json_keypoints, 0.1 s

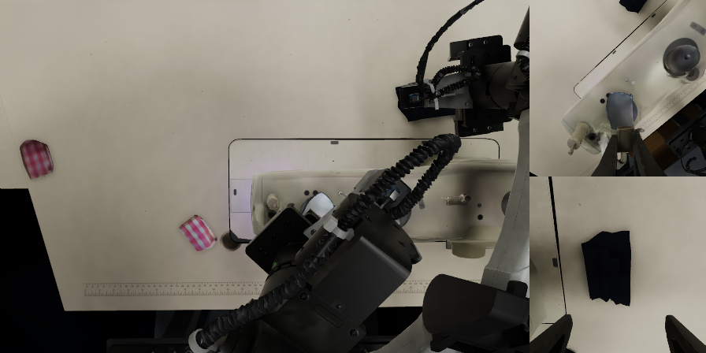R 470 -305 92, 13 0 -99, 98 15 13, 85. L 285 -60 280, 21 -23 -95, -68 -73 3, 14. Camera 371 4 741, -6 -2 -100, 0 -100 2
{"right": {"points": [455.0, -305.4, 211.0, 418.5, -313.1, 85.4, 521.9, -297.8, 98.6]}, "left": {"points": [260.7, -33.0, 393.9, 273.7, -73.0, 280.2, 297.0, -47.8, 279.2]}}

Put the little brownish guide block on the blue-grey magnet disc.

{"right": {"points": [455.2, -305.3, 211.0, 418.4, -313.1, 85.5, 522.0, -297.7, 98.5]}, "left": {"points": [263.6, -39.9, 396.0, 282.2, -74.2, 281.6, 301.0, -50.9, 281.6]}}
